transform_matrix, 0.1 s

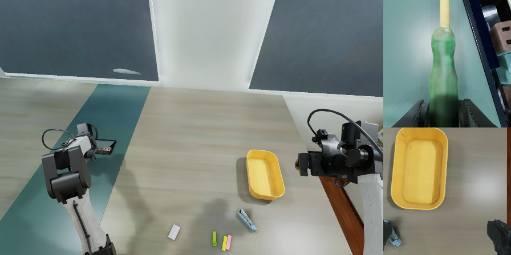R 277 -353 314, 50 -2 -87, 2 -100 3, 81. L 413 589 38, 16 54 -83, 97 -26 2, 22. Camera -80 39 838, 69 2 -73, 7 -100 3
right matrix: 0.867 0.016 0.499 0.277 0.030 -0.999 -0.021 -0.353 0.498 0.033 -0.866 0.314; gripper: 0.081
left matrix: 0.200 0.966 0.163 0.413 0.803 -0.257 0.537 0.589 0.561 0.023 -0.828 0.038; gripper: 0.022

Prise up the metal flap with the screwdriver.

left matrix: 0.206 0.971 0.125 0.409 0.798 -0.240 0.553 0.585 0.566 -0.014 -0.824 0.014; gripper: 0.000
